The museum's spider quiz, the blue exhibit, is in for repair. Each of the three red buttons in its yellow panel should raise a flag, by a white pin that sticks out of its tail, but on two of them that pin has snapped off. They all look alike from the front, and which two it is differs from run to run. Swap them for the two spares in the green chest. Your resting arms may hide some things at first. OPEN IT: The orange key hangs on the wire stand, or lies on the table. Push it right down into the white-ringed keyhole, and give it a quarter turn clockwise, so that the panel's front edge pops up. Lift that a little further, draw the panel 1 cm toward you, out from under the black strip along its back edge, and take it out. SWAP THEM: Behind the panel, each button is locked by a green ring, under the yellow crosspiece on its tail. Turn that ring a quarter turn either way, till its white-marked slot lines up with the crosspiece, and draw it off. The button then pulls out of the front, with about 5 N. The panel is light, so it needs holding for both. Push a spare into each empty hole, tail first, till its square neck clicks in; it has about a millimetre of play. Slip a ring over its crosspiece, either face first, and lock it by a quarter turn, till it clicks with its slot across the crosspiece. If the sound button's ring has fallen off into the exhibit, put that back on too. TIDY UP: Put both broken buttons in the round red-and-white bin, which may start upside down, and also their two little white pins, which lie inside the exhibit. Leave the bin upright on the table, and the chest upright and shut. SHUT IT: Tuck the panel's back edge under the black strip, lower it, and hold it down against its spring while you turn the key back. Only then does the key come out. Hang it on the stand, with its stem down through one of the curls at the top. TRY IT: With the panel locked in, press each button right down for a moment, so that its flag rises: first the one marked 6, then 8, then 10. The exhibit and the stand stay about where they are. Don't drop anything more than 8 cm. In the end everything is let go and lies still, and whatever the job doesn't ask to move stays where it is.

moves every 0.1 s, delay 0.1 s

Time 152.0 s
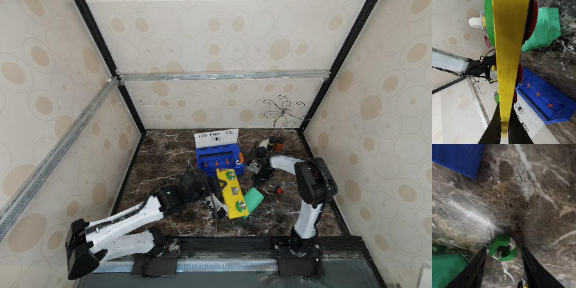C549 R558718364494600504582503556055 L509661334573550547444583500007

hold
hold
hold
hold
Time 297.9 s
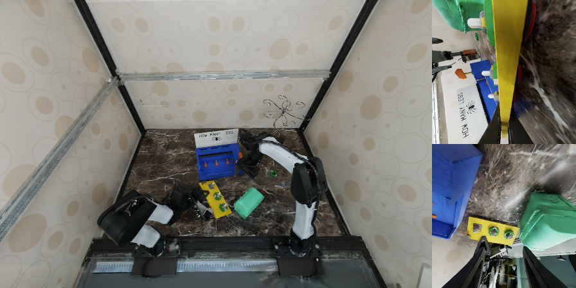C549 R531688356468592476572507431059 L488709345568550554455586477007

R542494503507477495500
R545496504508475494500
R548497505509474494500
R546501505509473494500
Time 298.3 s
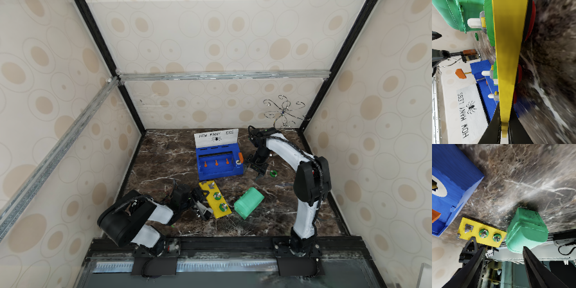C549 R542686358474594477584510446059 L488709345568550554455586477007

R543503505509472495500
R541508505509471494500
R540512505508471494500
R539517505508471494500
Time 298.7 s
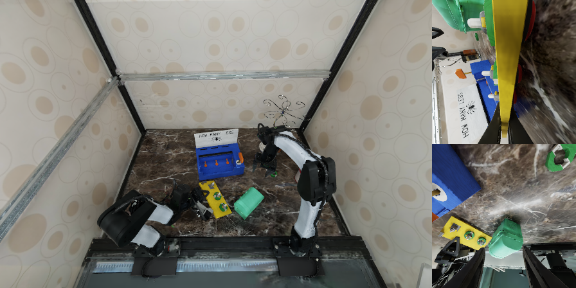C549 R552686361480596481593512465059 L488709345568550554455586477007

R538519508509472494500
R536521511510472494500
R534522514510472495500
R532524518510472495500
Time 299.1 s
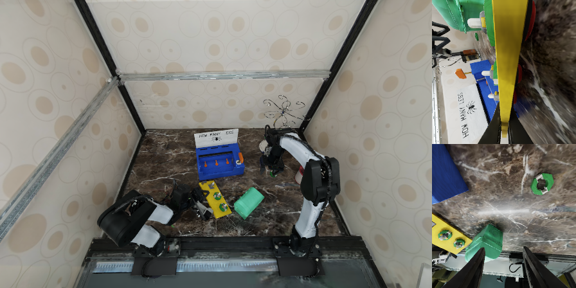C549 R564690363489598484599510493059 L488709345568549554455586477007

R531525520510472495500
R530528522510472495500
R528530523509473495500
R521526518506480495500
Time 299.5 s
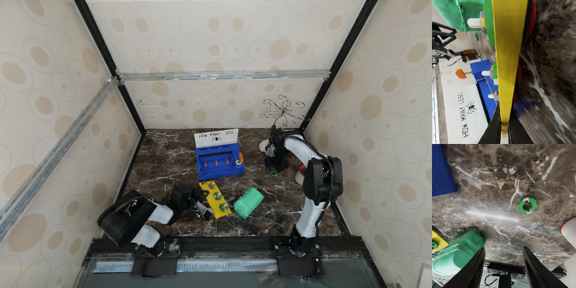C549 R573695369493599492598508518059 L488709345568549554455586477007

R518526518505482495500
R515527515503484495500
R515528514502485496500
R515527512501487496500
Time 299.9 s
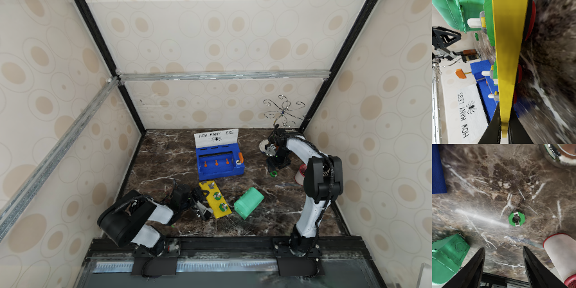C549 R577698374496600500593504535059 L488709345568549554455586477007

R511523507500491496500
R509521505500493497500
R508520504499494497500
R509521504499494497500
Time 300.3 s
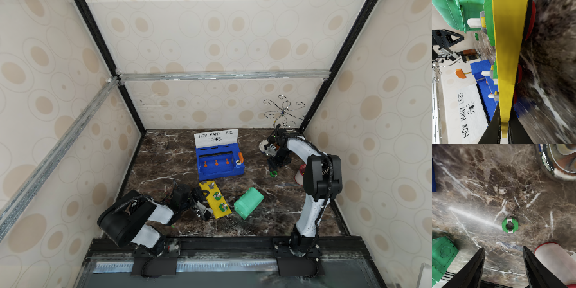C549 R579701378497600503590501544059 L488709345568549554455586477007

R509522504499494497500
R509521504499494497500
R508521504499495497500
R507520501498496497500
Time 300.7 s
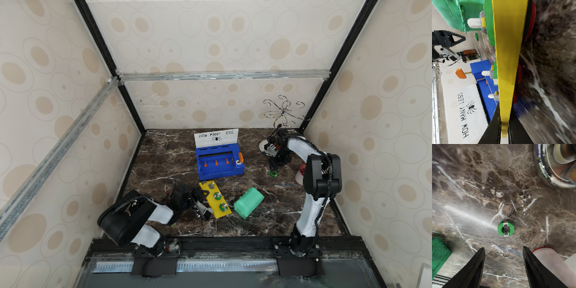C549 R581702380498600505587500549059 L488709345568549554455586477007

R506519499497498497500
R505517498497499497500
R504517497497500498500
R504516497497500498500
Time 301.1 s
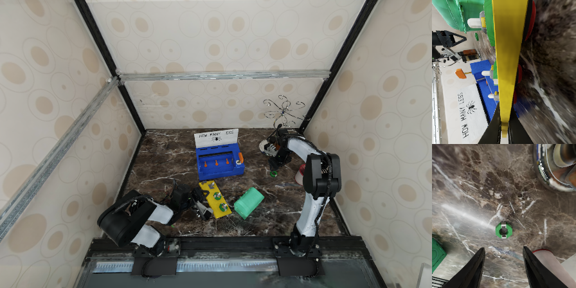C549 R582703381498600505586499551059 L488709345568549554455586477007

R504516497497500498500
R504514496497500498500
R503509497
R501503499
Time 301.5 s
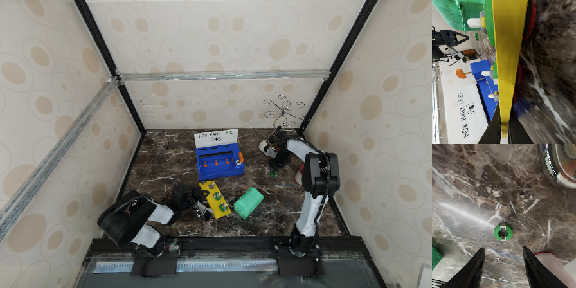C549 R582706380499600503586499551059 L488709345568549554455586477007

hold
hold
hold
hold
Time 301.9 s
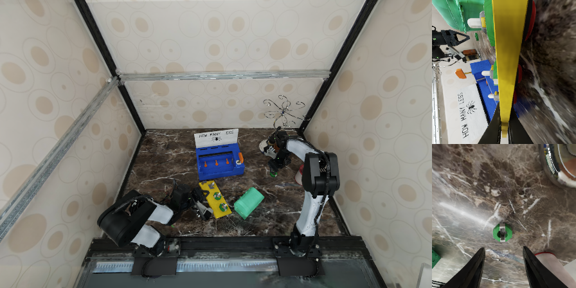C549 R583707380500600503586498551059 L488709345568549554455586477007

R498506500
R496513500499498500500
R496518500
R496519501
R497516502
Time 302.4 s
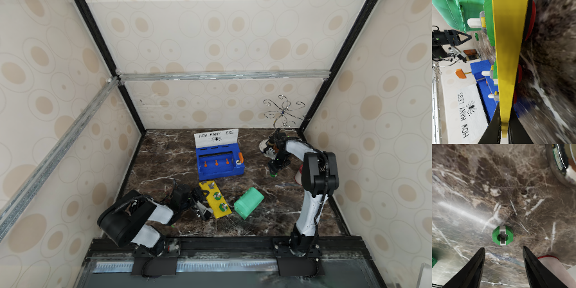C549 R583711379500600502586499551059 L488709345568549554455586477007

R497512503
R497508503
R497508502501498500500
R496509502
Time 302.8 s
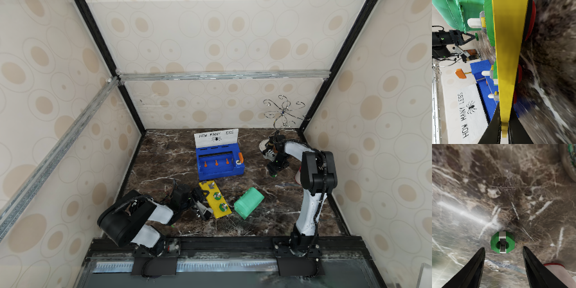C549 R583714380500600502586499551059 L488709345568549554455586477007

R496510501
R496509501
R496506500
R497503501
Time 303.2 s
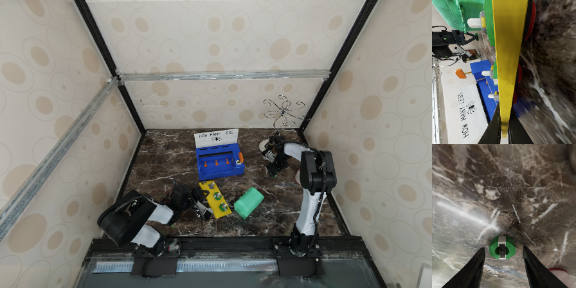C549 R583716380500600502586499552059 L488709345568549554455586477007

R497502500
R497501500
R497501500
R497501499
R498501499
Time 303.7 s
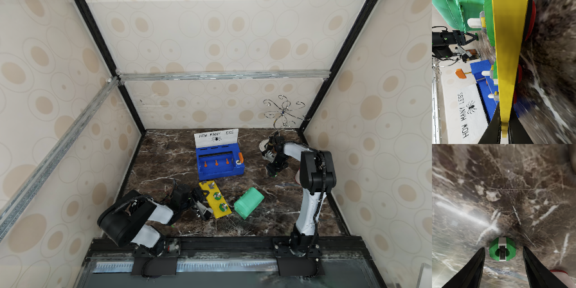C549 R582717380500600503585498552059 L488709345568549554455586477007

hold
hold
hold
R500501500500500500467
R500501500500500500467
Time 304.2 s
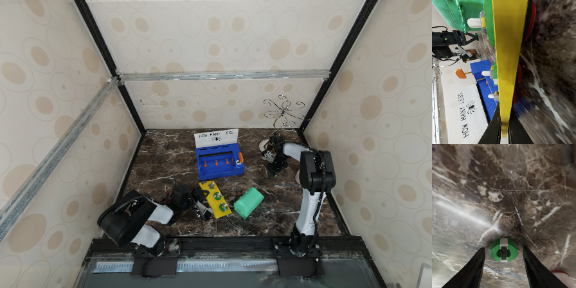C549 R582717380500600503585499553052 L488709345568549554455586477007

R500500500500500500482
R500500500500500500487
R500500500500500500487
R500500500500500500488
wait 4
R498491500501500501490
R497482499
R489473497504500506490
R481464495507500510490
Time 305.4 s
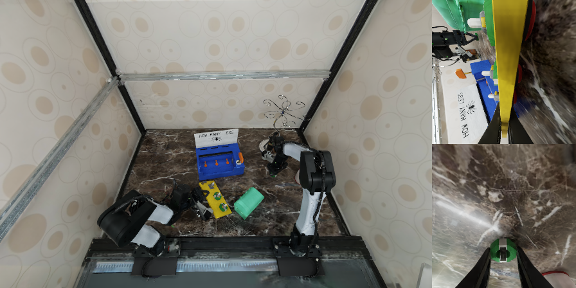C549 R582717380500600502585499553039 L488709345568549554455586477007

R470457494511501516490 L501492498
R460457493513501520490 L502485496499501501493
R463466496511501518490 L502483496
R460470498509501518490 L505482494498503500493
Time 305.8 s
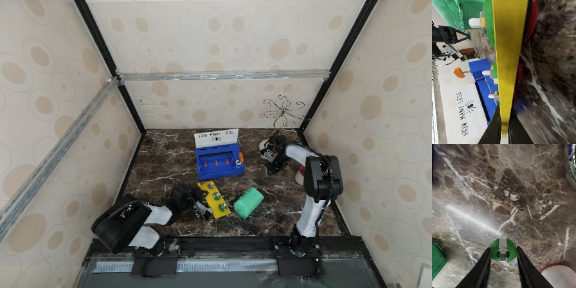C549 R575708376489599509584504554039 L487708344565553555453585475007

R458470498508502518490 L510478494498504499492
R454467496508502519490 L512473493498505499493
R464469498507502515490 L513474495499505497492
R463469498506502515490 L513477498500504495493
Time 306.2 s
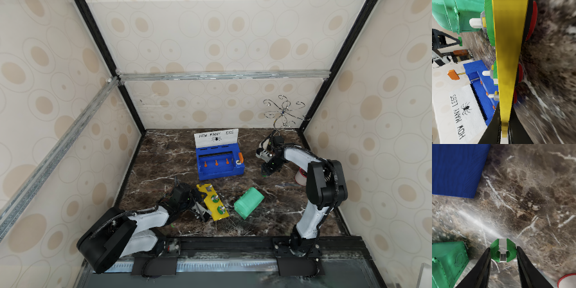C549 R565704374478597513582512555039 L485708341562560551448580470007

R461471497504502514490 L515480501502504494493
R455470494503502515490 L516481500502504493493
R452468492501502515490 L516485501502504493493
R452468492500502515490 L515488501503504492493
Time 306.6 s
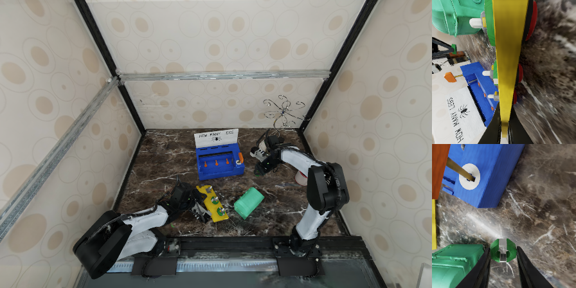C549 R554700372468594514580518557039 L485707340560564549445577467007

R452468493499502514490 L515491502503504491492
R451468493497503514490 L515493501502504491492
R450468494496503513490 L514495500502504492492
R450471493494503512490 L512497498501504492492
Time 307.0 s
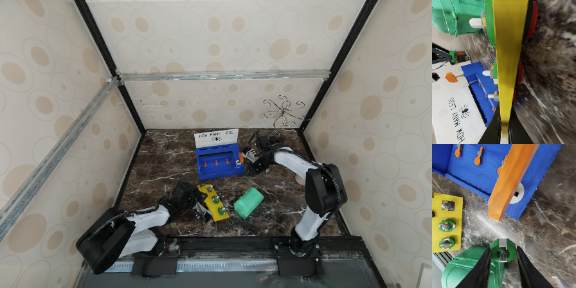C549 R539695367459591510577528557039 L486708341560563550445578469007

R451478491490503511490 L511496497501504493492
R451486489487503510490 L510496495500504493492
R452490487484503509490 L509496494499504494492
R464490490488503507490 L508496494499504494492
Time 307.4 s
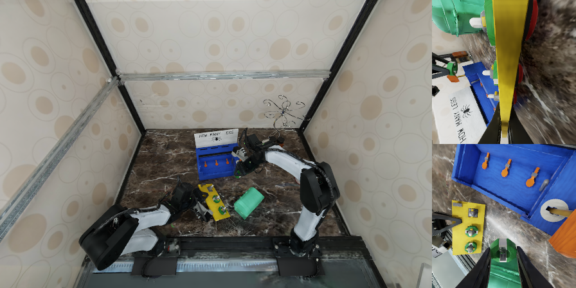C549 R524692364453588502575538554039 L487708342561561550446579470007

R464491490487504506490 L508496494499504494492
R462494489485504506490 L508496494499504494492
R460496490484503506490 L508496495498504495492
R463500488484503505490 L508496495498504495492
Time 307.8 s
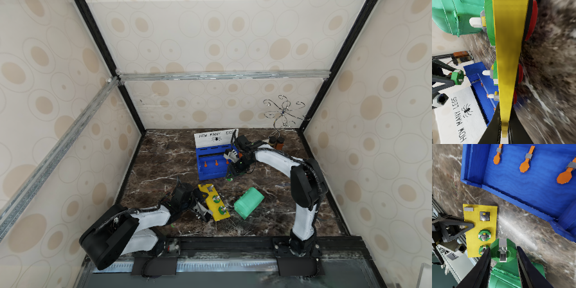C549 R513694361451587492574547548039 L487708341562560550447580471007

R470500489486503504490 L507496496499503496492
R474498491488504504490 L505496498500502497492
R477497493490503505490 L503496500
R481496495493503505490 L502496501
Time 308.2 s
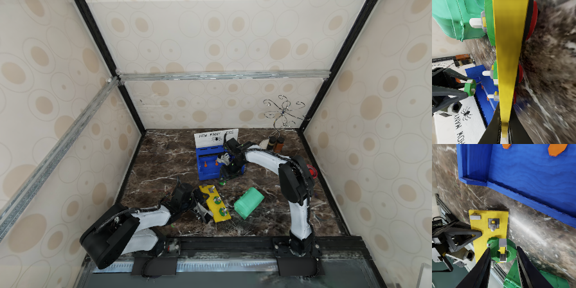C549 R505698358451585481575552541039 L489708340565559547448580470007

R484496497495503504490 L502496502
R485494499497502504490 L501497503
R485495499498502505490 L501497503
R485496500498502505490 L501497503
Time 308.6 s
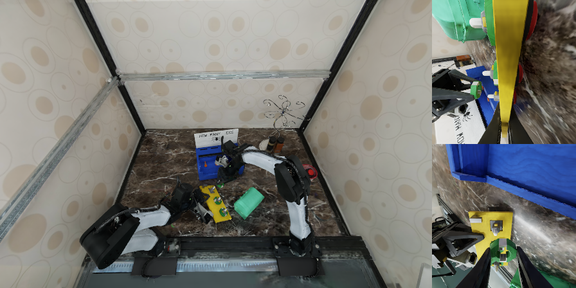C549 R503700355451584478576554537039 L489708340566559547449581470007

R486494502499502505490 L500497502
R488496501499501504490 L500497502
R489497500499501504490 L500498503
R490495501499501504490 L500498503
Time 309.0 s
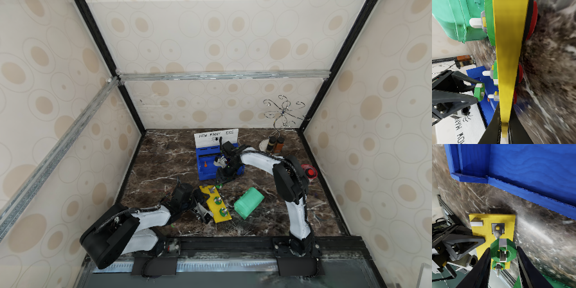C549 R501701355450584477575555536039 L489708340566559547449581471007

R492494501499501504490 L500498503
R493494501499501504490 L500498503
R493494501499501504490 L500498503
R494494501499501504490 L500498502
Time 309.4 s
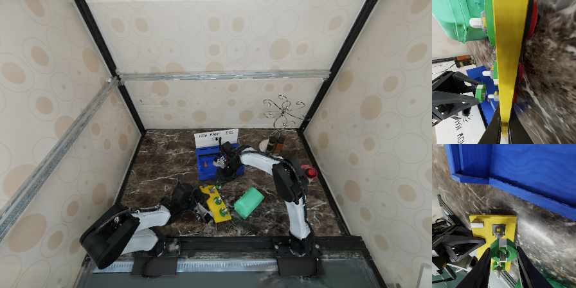C549 R500702355450584478575555537039 L489708339566559547449581471007

R494494500498501504490 L500498502
R495494500498501503490 L500498502
R496495501 L500498502
R497496501 L500498502
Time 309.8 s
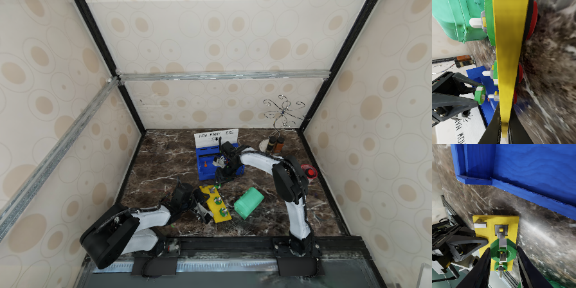C549 R499701355448582477574557535039 L489708339566559547449581471007

R498497502 L500498502
R499497503 L500498502
R499498503 L500498502
R500499502 L500498502
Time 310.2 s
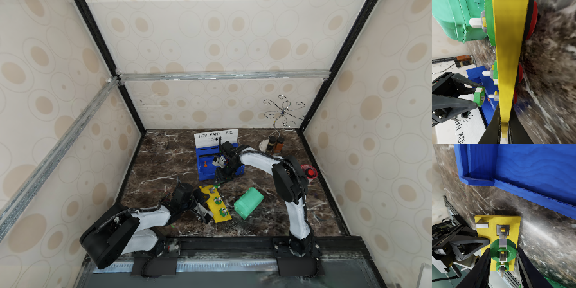C549 R499700355447581476574558535039 L489708340566559547449581471007

L500498502
L500498501
L500498501
R499503499 L500499501
R498505499 L500500501
R496508498
R495510496
R496509496
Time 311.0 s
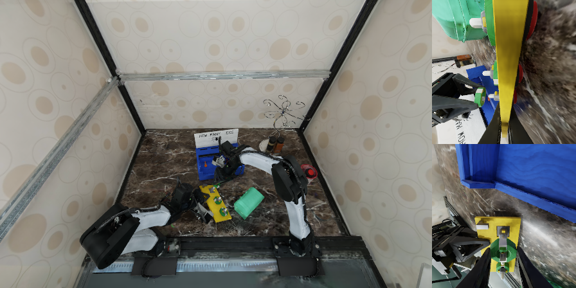C549 R498701355447581477573558535039 L489707340566559547449581471007

R496510495
R498512494499501498490
R498514493
R499515492498501497490
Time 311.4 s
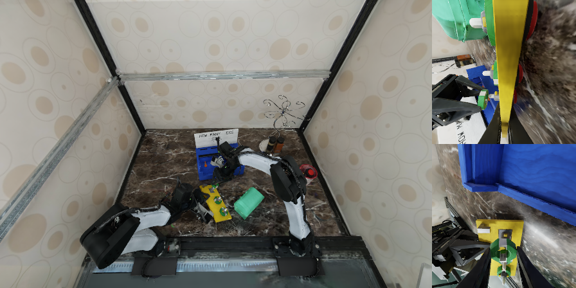C549 R496702355446581477573559535039 L489707340566559547449581471007

R499515493499501497490
R500513494
R501511495
R503509497
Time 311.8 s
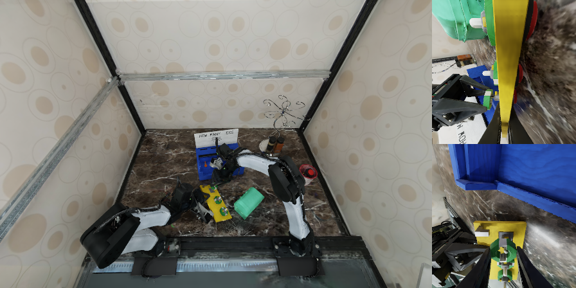C549 R495703354446581477573559534039 L489707340566558548449581471007

R504509497
R503509497
R503509497
R503508497
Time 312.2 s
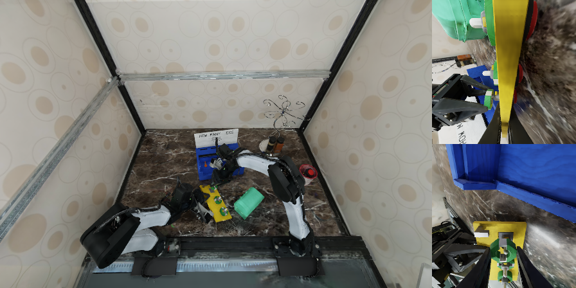C549 R495704354446581477574559534039 L489707340566558548449581471007

R502505498
R502503499
hold
hold
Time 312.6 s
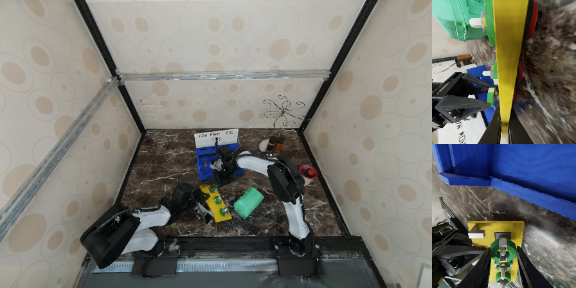C549 R495706353448582477575557534039 L489707340566558548449581471007

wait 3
R500499501
R500499502501499500490
R500498502
R500498501
R500498501
R500498501
R500498501
R499498501
R499498502
R499498502
R499498502
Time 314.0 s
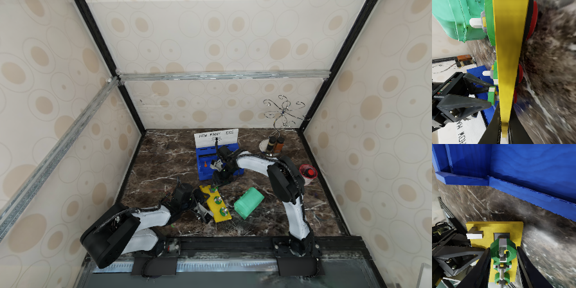C549 R496706353448582477575557535039 L489707340566558547449581471007

R499498502
hold
hold
hold
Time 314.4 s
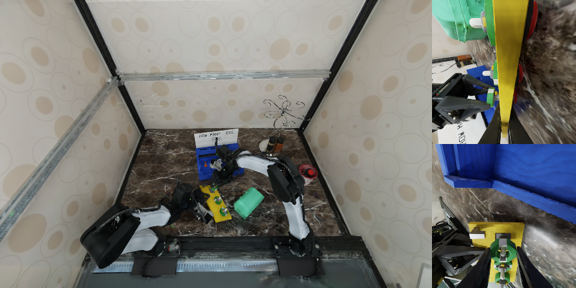C549 R495705354448582478574557536039 L489707340566558547449581471007

hold
hold
hold
hold
R501500499
R501499499499501499490
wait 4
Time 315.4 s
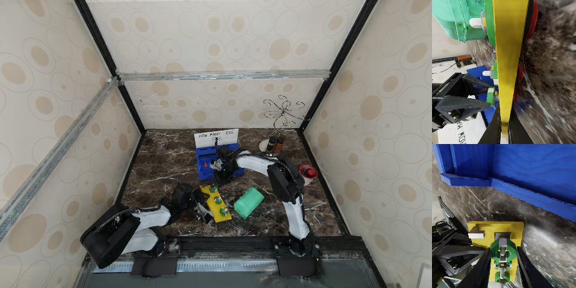C549 R495705353448583477575556535039 L489707340566558547449581471007

R500500499
R499501499
R498502499
R497503498
R497503498
